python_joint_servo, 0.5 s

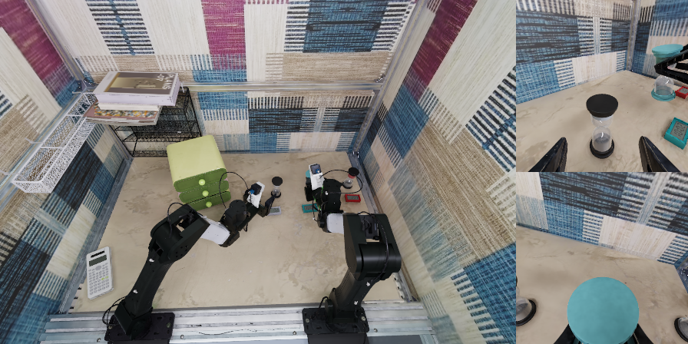R joints -1 99 40 42 -7 -12, 472 -292 139, 95 11 -30, 16 -97 17, 35. L joints -44 136 69 66 -4 1, 438 -110 103, 76 -64 -3, -65 -76 0, 66. Camera -109 -60 904, 63 -2 -78, -3 -100 0
right.servo_j([-0.012, 1.731, 0.707, 0.740, -0.114, -0.216])
right.gripper.move(0.035)
left.servo_j([-0.777, 2.377, 1.209, 1.155, -0.075, 0.014])
left.gripper.move(0.066)

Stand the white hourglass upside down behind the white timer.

right.servo_j([0.022, 2.124, 0.703, 1.274, 0.030, 0.005])
right.gripper.move(0.000)
left.servo_j([-0.776, 2.377, 1.208, 1.155, -0.074, 0.021])
